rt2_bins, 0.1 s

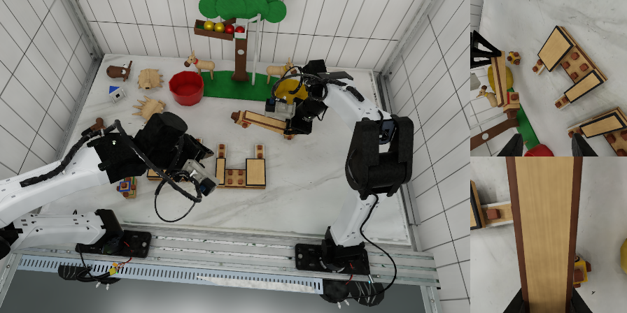R 370 -174 107, 10 33 -94, 99 -11 7, 31. L 191 57 199, 39 -56 -73, -54 50 -67, 44. Camera -147 -41 847, 48 3 -88, 7 -100 1

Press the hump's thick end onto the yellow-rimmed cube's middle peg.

0 130 125 123 126 126 129 255 128 128 128 128 128 128 136
